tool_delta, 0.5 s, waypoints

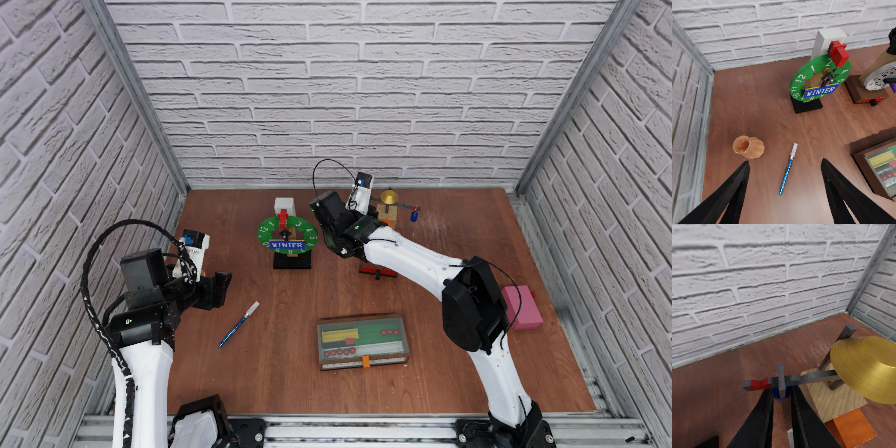R 75 681 601, 37 35 86, 92 -1 -39, 17. L -268 657 381, 17 63 76, 98 -2 -21, 73. Camera 896, 0 79 62, 100 0 0

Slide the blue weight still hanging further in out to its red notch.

R502486500499501500494 L499501500501500500499
